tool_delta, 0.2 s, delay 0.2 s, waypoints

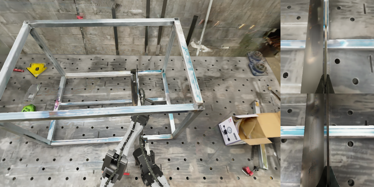R 39 941 139, -7 81 59, 100 3 7, 3. L 20 929 414, -9 74 66, 100 4 8, 3. Camera 983, 2 87 49, 100 -2 0

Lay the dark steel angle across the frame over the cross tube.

R501507505494500498497 L500507503496500499497
